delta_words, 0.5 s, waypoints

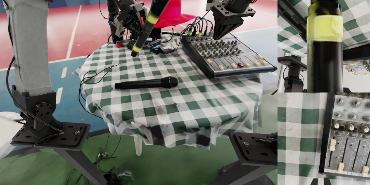R 263 169 452, -7 96 26, 97 1 23, 7. L 10 156 487, 51 82 -26, 43 1 90, 35. Camera 338, -3 68 73, 100 5 0

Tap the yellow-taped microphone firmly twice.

R left 73 up 131 near 22 tipaway 10 ccw 22 tipleft 7 close 1 L close 35
